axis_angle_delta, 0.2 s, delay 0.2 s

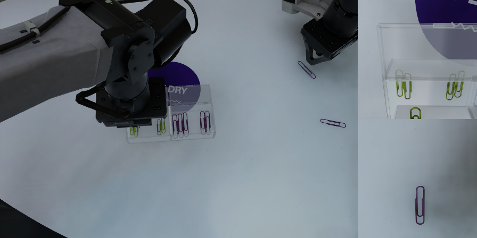R 368 -257 60, -1 0 -100, 56 -83 -1, 23. L 252 79 59, 0 1 -100, 3 -100 -1, 7. Camera 55 18 567, 36 -2 -93, -4 -100 0

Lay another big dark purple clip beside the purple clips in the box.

right position: 0.4 -0.2 -3.3; rotation: 0.01 -0.10 0.99 0.5
left position: 0.2 -0.2 -2.3; rotation: 0.49 0.81 0.32 0.4; gripper: 0.2
